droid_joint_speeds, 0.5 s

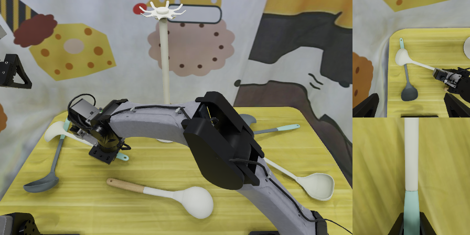R joints 64 139 117 -44 6 -8, 264 191 33, 26 31 -91, 92 -37 14, 20. L joints 12 77 98 -85 7 12, 276 350 302, 44 -2 -90, -2 -100 1, 92. Camera -55 -26 552, 67 -1 -75, -1 -100 0

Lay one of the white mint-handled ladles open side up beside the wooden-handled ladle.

[-0.11, -0.44, -0.52, 0.26, -0.41, 0.28, 1.00, 0.00, 0.00, 0.00, 0.00, 0.00, 0.00, 0.00]
